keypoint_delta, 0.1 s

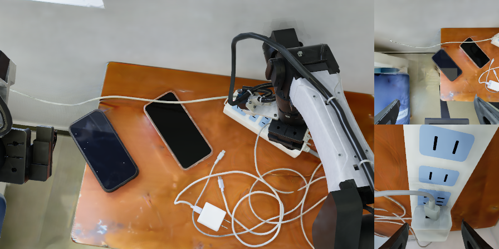R 217 789 219, 26 96 -12, 42 0 91, 65. L -227 524 141, 4 88 48, 99 3 -13, 92. Camera 846, 0 96 28, 100 0 0

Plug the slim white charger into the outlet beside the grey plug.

R502507497491500494499503500 L500500500
